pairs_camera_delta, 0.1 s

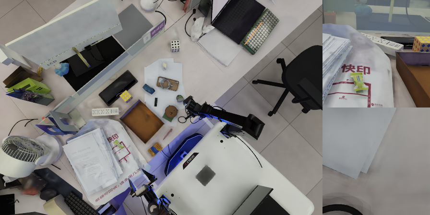R 208 21 1263, -10 -1 99, 79 -61 7, 5. L -137 378 1068, -59 -79 15, 81 -59 2, 88. Camera 1279, 0 -13 -99

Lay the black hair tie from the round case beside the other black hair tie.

R: position x=-3 y=+1 z=+8 rotation rx=+0.1 ry=-0.7 rz=-0.4 grip=-5 | L: position x=+0 y=+0 z=+0
